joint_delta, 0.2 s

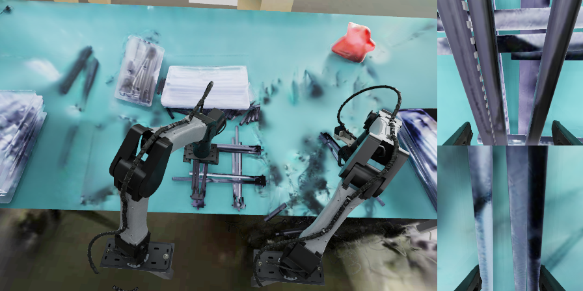R joints -33 136 110 -64 -1 -60, 383 -477 15, 1 1 -100, 45 -90 -1, 56. L joints -28 113 78 -54 -4 -29, 323 70 36, 4 5 -100, 1 -100 -5, 78. Camera -111 -3 869, 52 2 -85, 7 -100 3

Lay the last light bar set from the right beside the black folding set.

R501456499483502502459 L500445510467497505501
